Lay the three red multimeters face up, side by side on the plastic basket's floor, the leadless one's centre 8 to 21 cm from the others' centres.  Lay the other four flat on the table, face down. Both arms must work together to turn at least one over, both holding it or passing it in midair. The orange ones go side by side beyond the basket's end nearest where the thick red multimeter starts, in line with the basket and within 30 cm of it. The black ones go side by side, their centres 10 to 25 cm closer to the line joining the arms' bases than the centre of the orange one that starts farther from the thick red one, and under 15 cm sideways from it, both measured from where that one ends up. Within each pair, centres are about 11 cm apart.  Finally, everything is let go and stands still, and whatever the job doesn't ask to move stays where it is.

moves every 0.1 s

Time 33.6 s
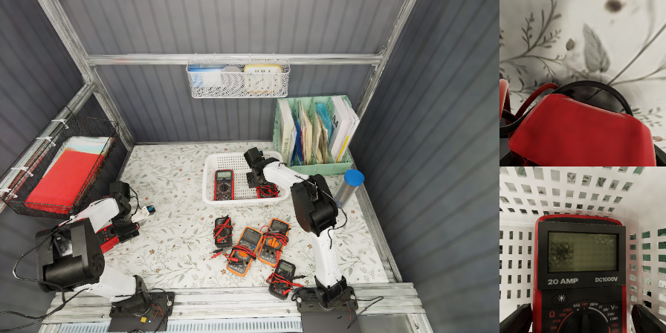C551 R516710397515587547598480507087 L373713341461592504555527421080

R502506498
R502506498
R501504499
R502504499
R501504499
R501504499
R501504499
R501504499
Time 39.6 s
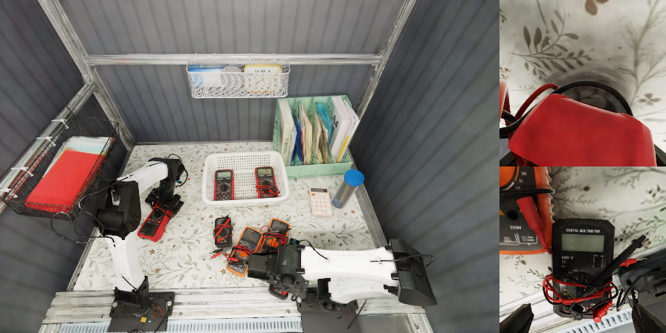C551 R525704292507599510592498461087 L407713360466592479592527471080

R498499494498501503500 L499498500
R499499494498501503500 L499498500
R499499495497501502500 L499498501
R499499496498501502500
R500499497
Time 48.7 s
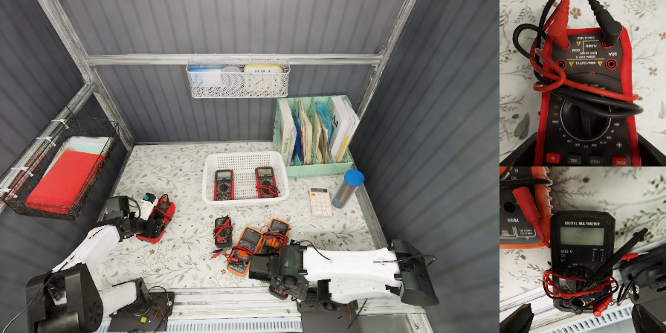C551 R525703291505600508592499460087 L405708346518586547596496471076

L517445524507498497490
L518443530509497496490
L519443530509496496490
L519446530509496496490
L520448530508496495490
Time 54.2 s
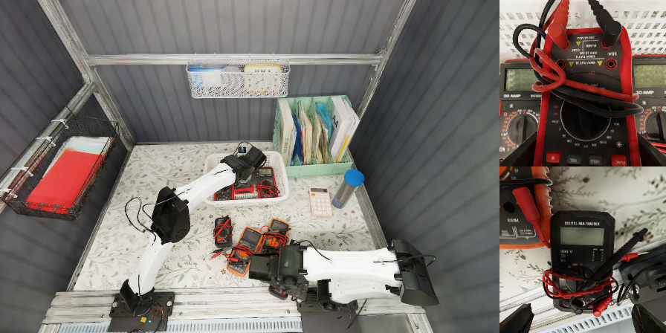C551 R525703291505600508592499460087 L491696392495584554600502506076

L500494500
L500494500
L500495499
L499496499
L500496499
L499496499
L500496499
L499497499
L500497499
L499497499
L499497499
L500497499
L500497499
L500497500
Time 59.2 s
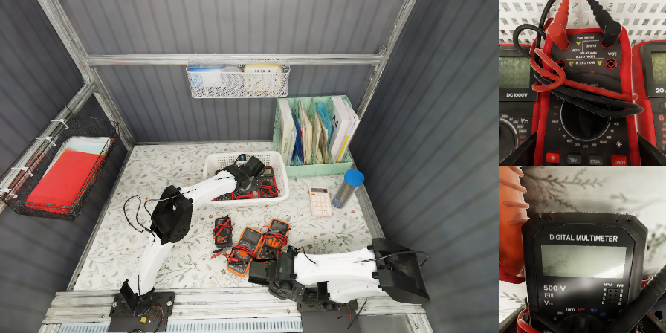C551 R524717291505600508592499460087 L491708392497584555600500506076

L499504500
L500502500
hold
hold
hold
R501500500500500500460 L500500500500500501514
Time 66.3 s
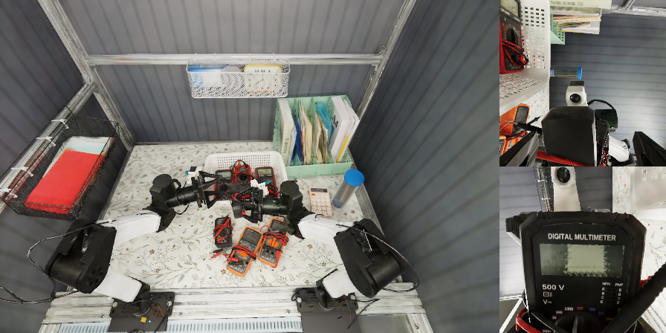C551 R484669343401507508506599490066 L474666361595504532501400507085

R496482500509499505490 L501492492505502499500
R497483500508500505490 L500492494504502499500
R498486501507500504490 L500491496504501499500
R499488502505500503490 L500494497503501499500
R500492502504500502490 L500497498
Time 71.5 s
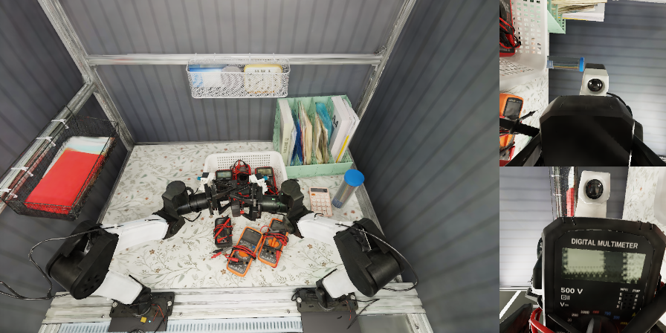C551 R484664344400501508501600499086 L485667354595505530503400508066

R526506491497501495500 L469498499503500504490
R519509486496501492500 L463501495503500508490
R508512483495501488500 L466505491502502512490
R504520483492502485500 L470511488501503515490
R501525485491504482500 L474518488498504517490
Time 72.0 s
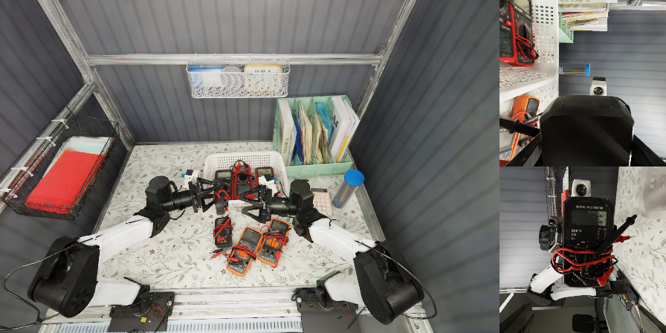C551 R491663340401509511509600499086 L471667355593513533512401506066

R500524486491505481500 L475517489498504517490
R501524487492507478500 L475513490499504517490
R502525486491508476500 L474512488499504517490
R503527485491509474500 L473513487499505518490
R504529485491509473500 L471514486499505518490
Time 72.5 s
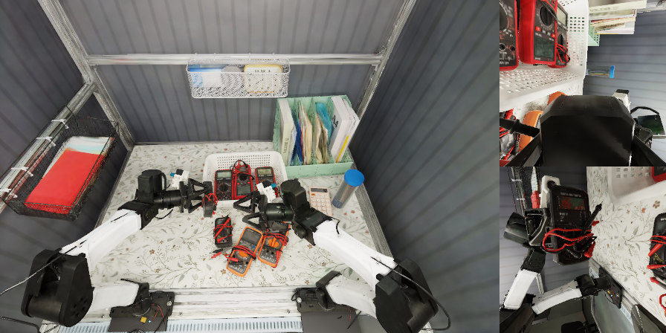C551 R489667334406532515531595493086 L460672356589533533532406508066

R506531485491510472500 L468515484498505520490
R507530485491510472500 L466517483497505521490
R508529484492511472500 L464519483497505523490
R509526485493511472500 L461522483496505525490
R511527485493512471500 L460526482494505526490
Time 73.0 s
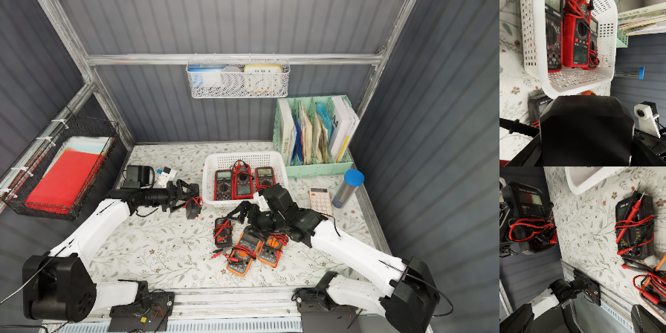C551 R487673327421558518556581485086 L446675356578554532555417507066

R512527487492512471500 L459528481493505527490
R513529487492513470500 L458527481493505527490
R514529487492513470500 L458525481493505527490
R515528486493513470500 L457524482492505526490
R516527486494514471500 L457523482492505526490
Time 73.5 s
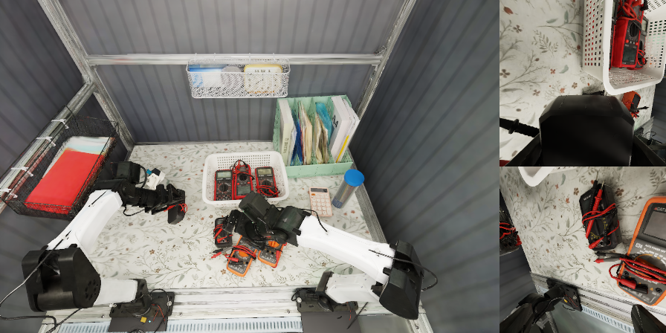C551 R485679321444580519577560476086 L430682354557577529578438509066

R517526486495514470500 L457523482492505526490
R518524486495513470500 L456522482492505526490
R519523486496513470500 L456521482492505526490
R520522486496513470500 L455520484492505526490
R521522485497513469500 L455519484492505526490
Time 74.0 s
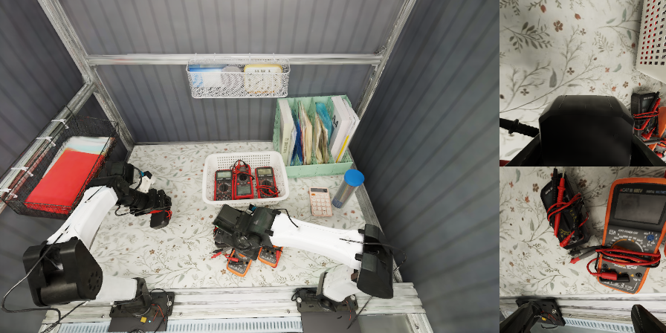C551 R484686315471594518588533466086 L414690353532592525593465509066

R522521485497512469500 L455519484491505526490
R524516490499510476500 L467513485492504520490
R525515491499509477500 L470513485492504518490
R526514491499509478500 L472512486493503516490
R521514491499508478500 L472513486493503516490
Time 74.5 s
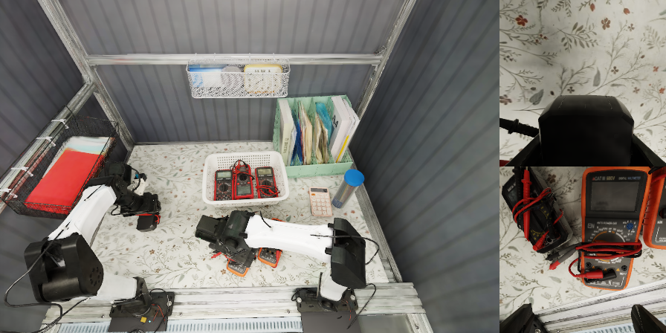C551 R483691312493598516590513459086 L402694352510597521599488508066

R521512492500506481500 L479512487493502512490
R523512495501505484500 L485515486493502509490
R523511498501504487500 L490518485493502507490
R521513499501503489500 L492520485493502506490
R521515499501503489500 L493518486493502505490
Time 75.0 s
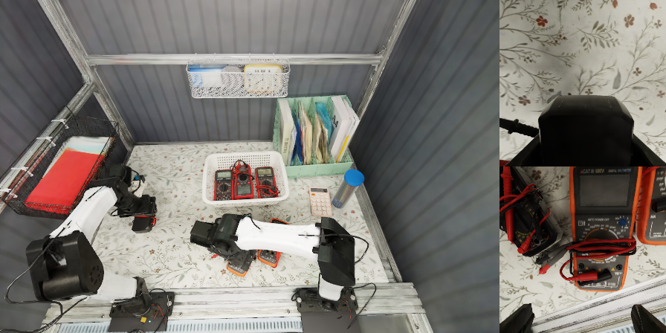C551 R484694310500599515590507456086 L397697352502598520600496507066

R521517499501502489500 L493516487494502504490
R520518499501502489500 L494515487494501504490
R519518500501502489500 L494516486494501504490
R519516500502502490500 L495515486494501503490
R519513500502502490500 L496512486494501502490
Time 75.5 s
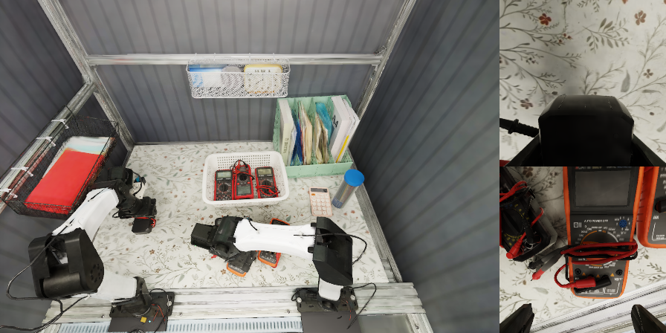C551 R485698310502599515590505456086 L396700352499598521600499507066

R519510500502502491500 L497509486494501502490
R518508500501502491500 L497508486494501502490
R519508499501502491500 L498508486493501502490
R520508499501502490500 L498508485493501502490
R518507499501502491500 L499507486494501501490
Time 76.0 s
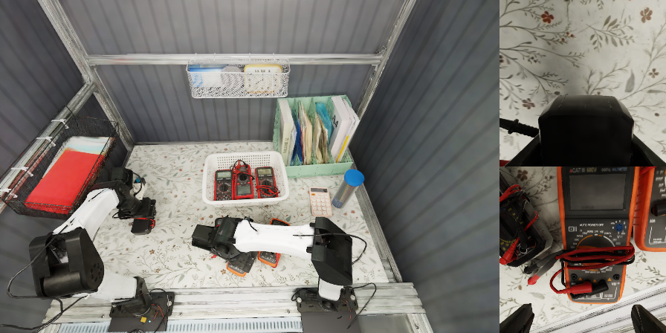C551 R486699311505599516589503455086 L395701351498598519600501507066

R514504499501502493500 L500505488495501500490
R510501498500501495500 L500503492496501500490
R506500498 L500500496
R503500498
hold
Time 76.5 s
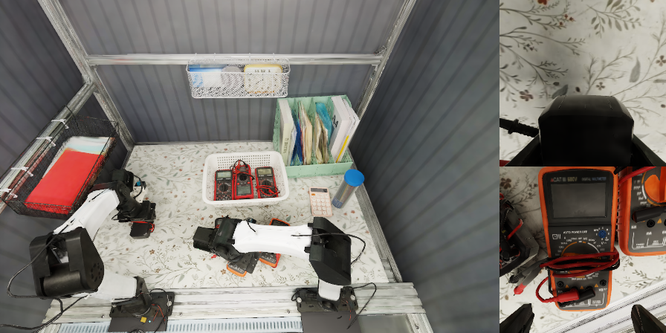C551 R489700310510598516589498454086 L395702348498599515600501505066

hold
L500499502
L500499502
L500499502
L500499502
L500499502
L500499502
L500499502
L500499502
L500499502
L500498502
L500499502
L500499502
L500499502
R499507504500498501500 L500511502
R499514508500496501500 L500524502
R499514507500497501500 L500524500
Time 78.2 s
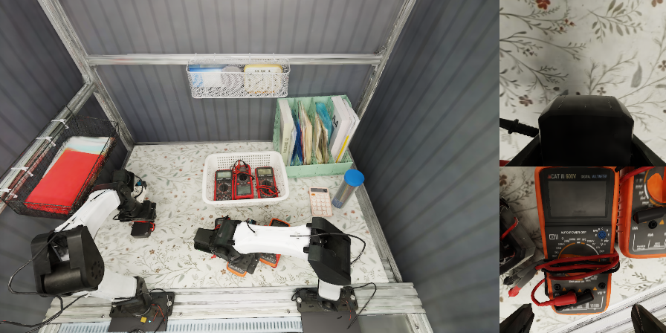C551 R490702310511598516590497456086 L395705349498599515600501505066

R498517507 L501528496
R497519507 L501526497
R497515506 L500520498
R497516506 L500517497
R495514507 L500513498
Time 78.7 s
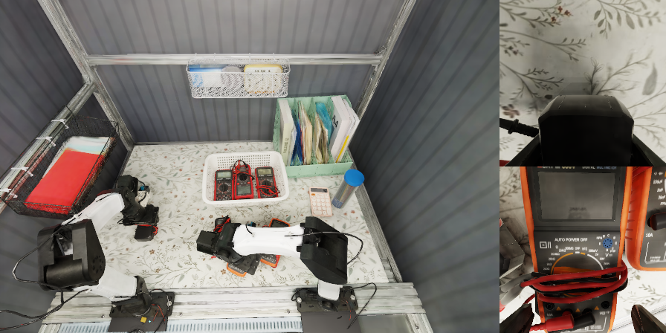C551 R491709311511598516590497457086 L395712349498599516600501506066

R497516507 L500513497
R497511506 L501512495
R497509506 L501511494
R497508505 L501509493
R498510505 L501510493
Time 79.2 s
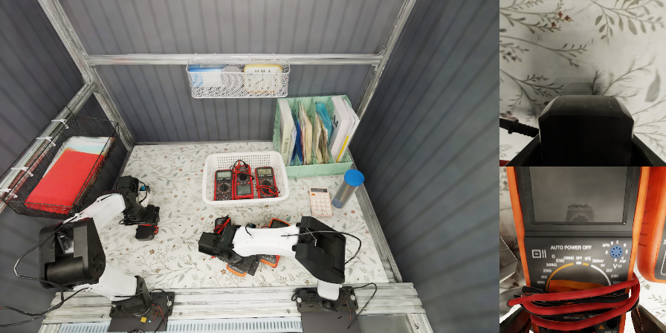C551 R491713311510598516590498457086 L395713350497599517600502506066

R499510505 L501510492
R499510505 L501510492
R499508505 L501509492
R498506505 L501509492
R498503505 L501508492
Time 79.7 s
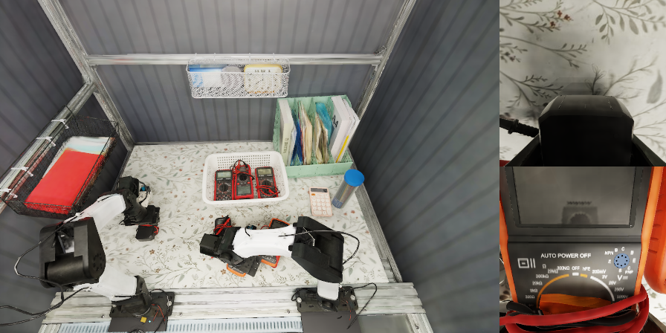C551 R491716311510598516590498457086 L395714350497599517600502506066

R498502505 L501508492
R499501505 L501507493
R499501504 L501504496
R500501504
R500501503
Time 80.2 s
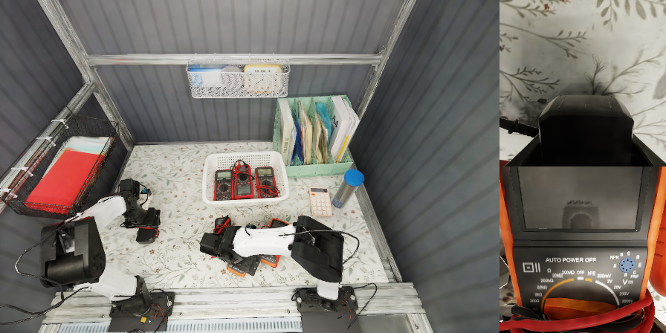C551 R491716312510598517590499457086 L395716348498599515600501506066

hold
hold
hold
hold
hold
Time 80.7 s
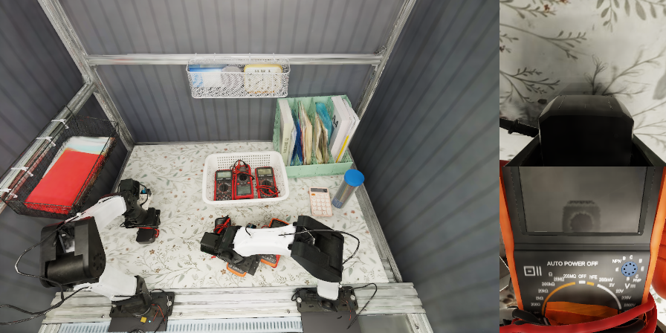C551 R490716312509598517590499457086 L395716348498599515600501506066

R500500500500500500460 L500500500500500500520
R500500500500500500460 L500499500500500500520
R500499500500500500460 L500499500500500500518
R500500500500500500460
R500500500500500500460
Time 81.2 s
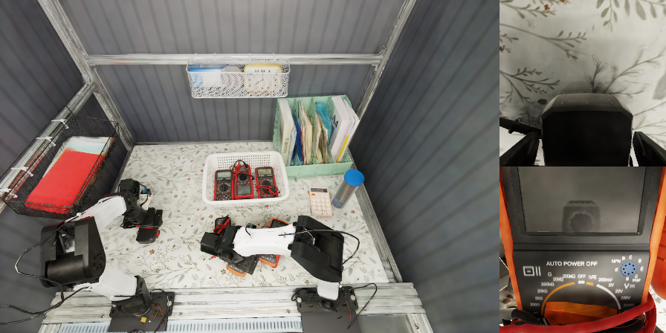C551 R491716312509598517590499457074 L395716348498599515600501506085

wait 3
R498492498 L500491500
R496484496 L500482500
R493472494501498503490 L504469501501500498500
R490460492503497506490 L507458503502499495500
R486451491505494511490 L518458504503498488500
R484442490506492516490 L529463502503498481500
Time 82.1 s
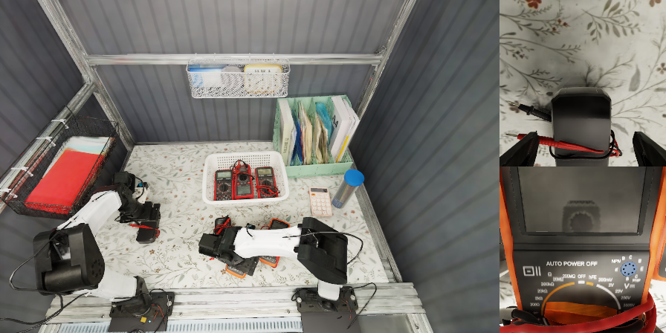C551 R489711310506598517592501460074 L397705350502598518600497505085

R484439492508492519490 L538471499502497476500
R484440493508491519490 L543472498502497473500
R485444493508490519490 L544470501502497472500
R485445494509490518490 L545468504503496471500
R485444495509490520490 L546467506504496470500
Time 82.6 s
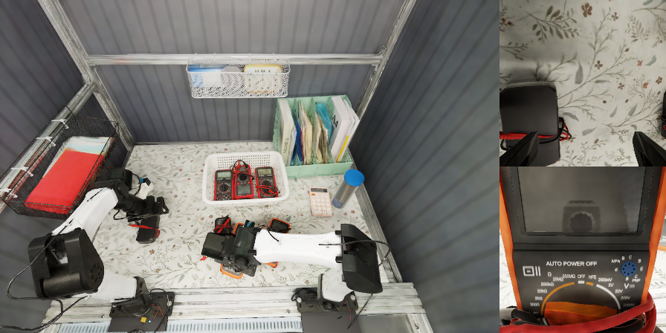C551 R486696306487597522593520470074 L408698350527594519595471508085

R485443496510489522490 L547467505504497470500
R486442500509489525490 L547466505504497470500
R486443502509489527490 L547465506504497470500
R487447505508490529490 L547464507505497469500
R485450507507490531490 L547464508505497469500
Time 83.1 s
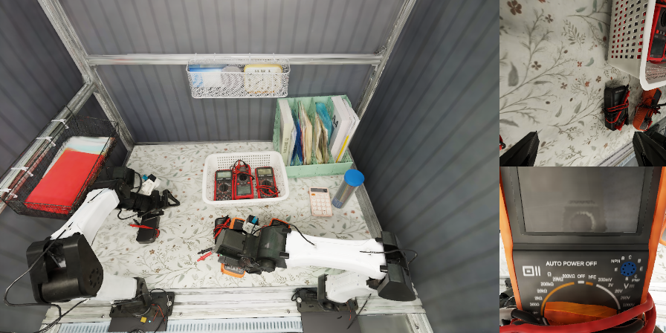C551 R486681305463590524589542484074 L424688352558578524579439509085

R485451512506490533490 L546466508505498469500
R483450514506490535490 L546468506504498469500
R481448515506489537490 L546468507504498469500
R479446515506488539490 L545466508504498469500
R478444516507488540490 L542465509505498470500
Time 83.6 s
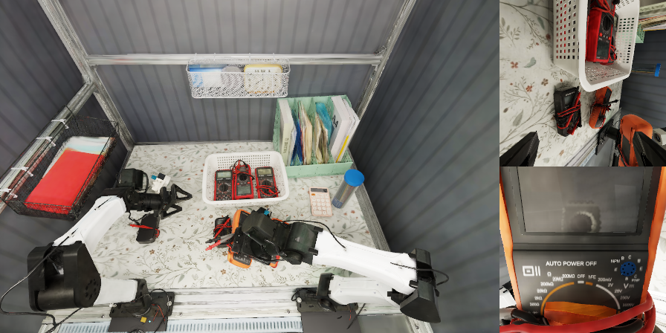C551 R490677310441578520577562486074 L440681353579555528554417510085

R477442517508488541490 L538465510505499472500
R476441519510488542490 L534467510506499475500
R476439522511488544490 L531467510506499477500
R477438525513488544490 L528469510506499479500
R477436526515489545490 L527468510507500480500
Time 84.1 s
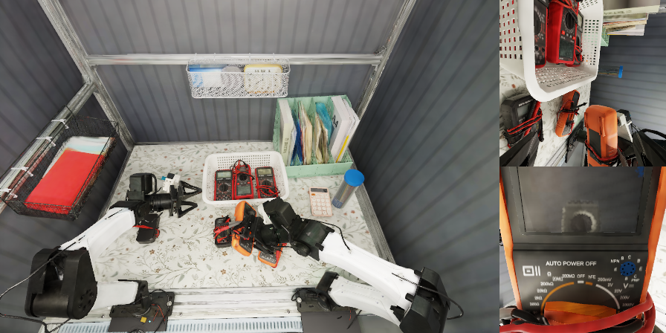C551 R491678320421559517556580481074 L452676355589533532532406511085

R477435526517489543490 L526469510508500482500
R477436525519490541490 L526470509508500482500
R478438525519491538490 L526473509507500483500
R481439524519492536490 L526476509506499483500
R483439523520492534490 L527476510506498484500
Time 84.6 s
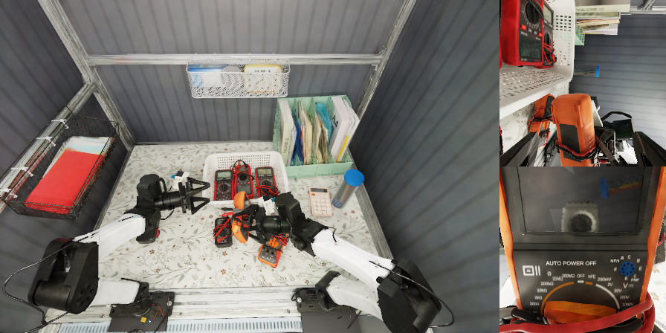C551 R489679331409537518533592479074 L462671357593516532514401508085

R485439520521493532490 L525476509506497485500
R487438514522493529490 L520477508506497487500
R489438509522493526490 L516480504506497490500
R490439506522493523490 L513484500505497493500
R492442505521494521490 L512488498504498495500
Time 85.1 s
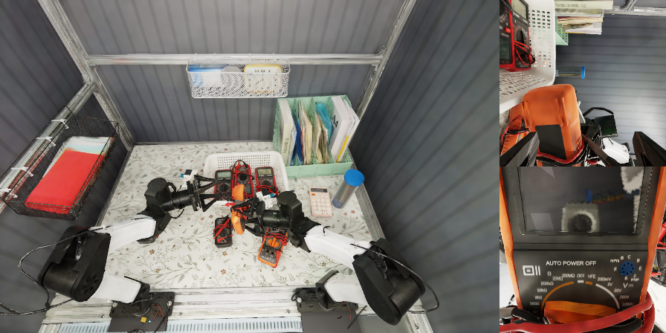C551 R487677338405522520519596480074 L470667358594505534503400505085

R493446503520495519490 L510491498503498496500
R494450502520495517490 L509493498503498497500
R494451501520495516490 L509494498503499498500
R495452502519495516490 L509495497502499498500
R495452502519495515490 L508495498502499498500
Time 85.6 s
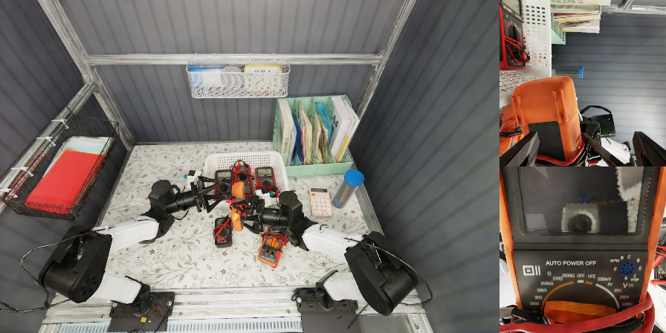C551 R486677340404517520513597481074 L474667357594504534502400504085

R496452500519495515490 L505495499502499498500
R495452498519495514490 L502495500502499498500
R495452497520495513490 L501494500503499498500
R496453497519495512490 L501494500503499498500
R496454496519495512490 L501494499503500498500
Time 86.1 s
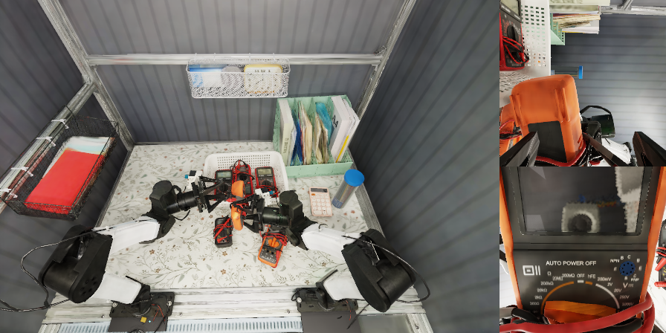C551 R486676340403515519511598482074 L475666357594503535502400504085

R496456497518496512490 L501496499
R497458499517498511490 L501497499
R498462501516499510490
R498468502513500508490
R498475502510500506490
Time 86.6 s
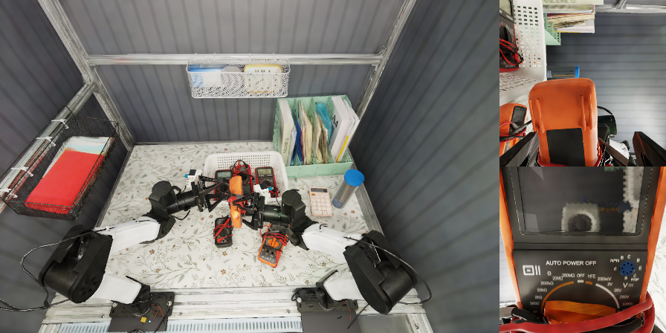C551 R485668339402506517504600492074 L475665357594501535500400501085

R499483502507501504490 L500502500
R500491502504501502490 L500502500
R500498502
R500501502
R500502502
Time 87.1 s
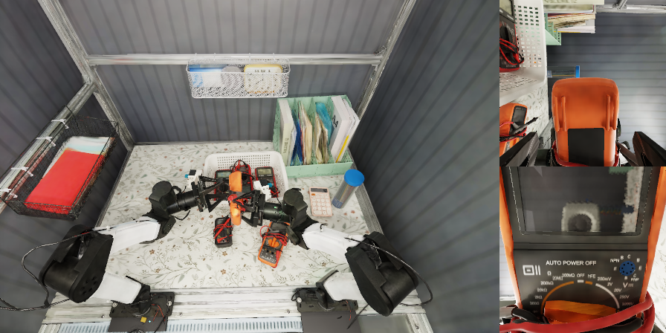C551 R485664339401501517501600498074 L475665357594501535500400502085

R500502502
R500502501
R500502501
R500503501
R500503501
R500503501
R500503501
R500503501
R500503500
R500502500
R500503500 L506501498
R500502501 L511500496
L517500493
L517500493
L514499496
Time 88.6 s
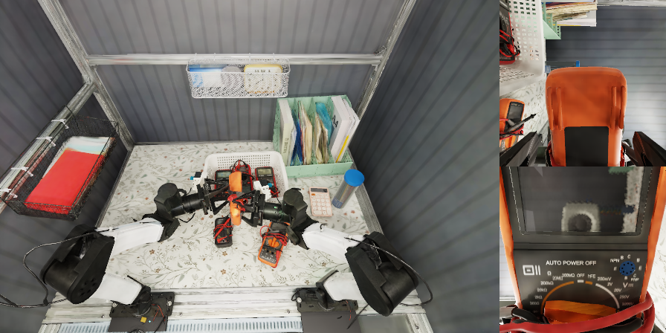C551 R485665339401502517502600498074 L480665354595501533501400502085

L511499497
L509499499500497500500
L508499498
L507499498
L507498498
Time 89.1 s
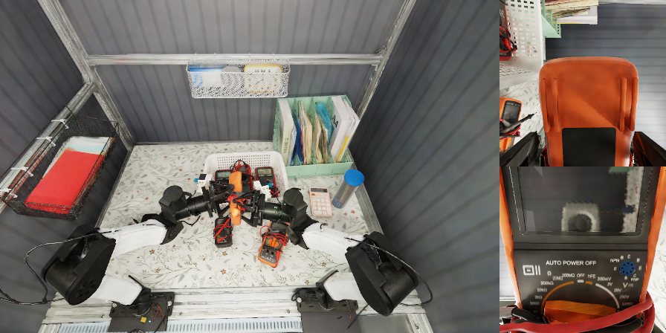C551 R485665339401502517502600498074 L485665352594502533501400502085

L507498498
L505498499
L503497500
L501498501
L500497501
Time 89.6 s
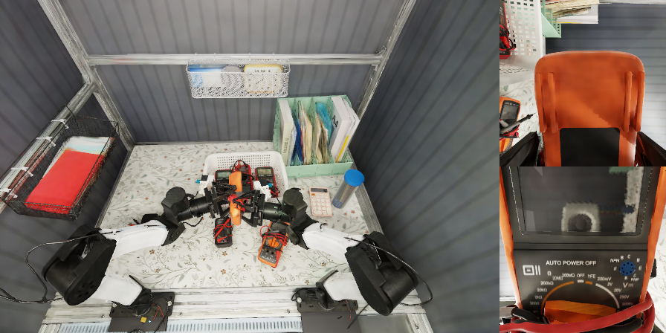C551 R485665340402502517502600497074 L486666351594502534501400502085

L500497501
L500497501
L500497501
L500497500
L500497500
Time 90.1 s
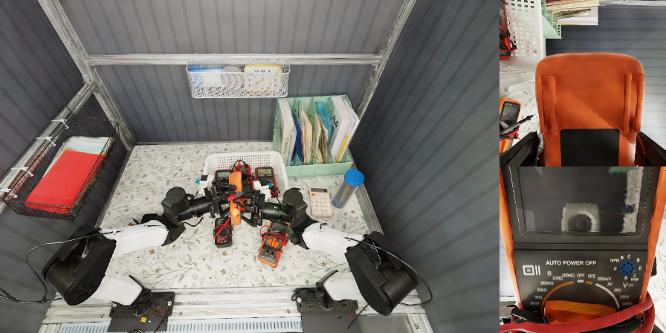C551 R485665340402502517502600497074 L486666351594502535501400502085

L500497500
L500497500
L500498500
L500498500
L500497500
L500498500
L500498500
L500498500
L500498500
L500498500
L500498500
L500498500
L500498500
L500498500
L500498500
L500498500
L500498500
L500498500500500499460
L500498500500500499460
L500499500500500500460
L500499500500500500460
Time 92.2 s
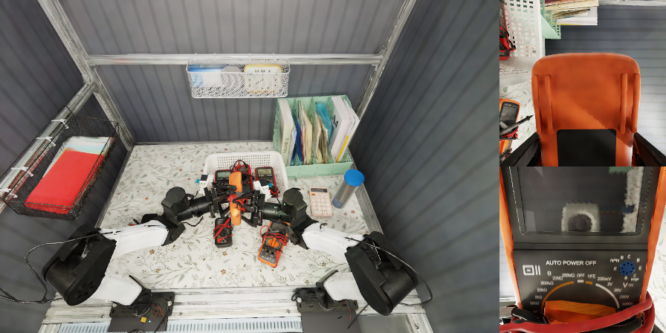C551 R485665340402502517502600497074 L486665351594502535501400502076

L500499500500500500460
hold
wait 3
R500500500500500500514
R500500500500500500513
R500500500500500500512
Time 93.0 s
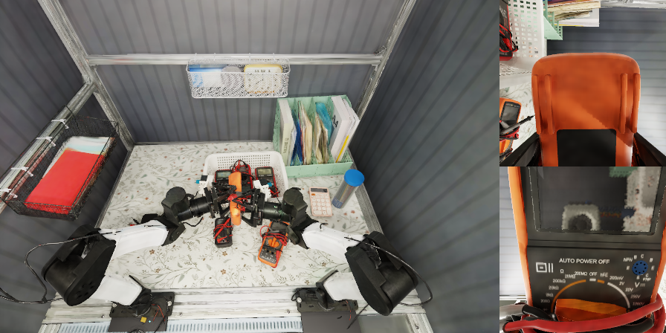C551 R485664340401501517501600498086 L486666352593503536501400504076

R500503499 L501497499
R500503499 L501497499
R500503499 L501497499
R514504498 L489497499
R527504496 L477497499
R530507493498501494500 L469500501501500504490
R526515490495501490500 L464507505500500510490
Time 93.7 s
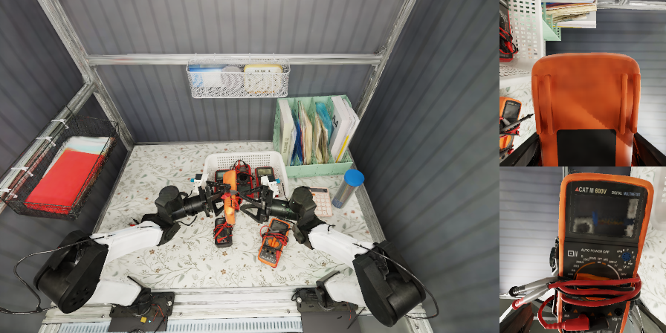C551 R492658341402498522499600506087 L480665352593504537502400504076

R516528486490500484500 L469511507499500515490
R511543488483500480500 L475507506500502517490
R510548490481501477500 L479500507502503517490
R512548490480502476500 L479496509503503517490
R514550490480504474500 L477499509503503519490
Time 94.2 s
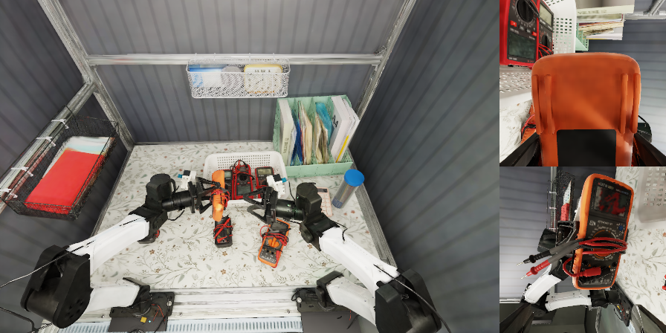C551 R495659339404513524515599506087 L469669357589526539524403509076

R517552489480505472500 L476502508502503520490
R519555487479506470500 L473504509501503522490
R520556484479506469500 L471507511500503523490
R522556482479507468500 L469510513498502525490
R523555479479506467500 L467516515497502527490
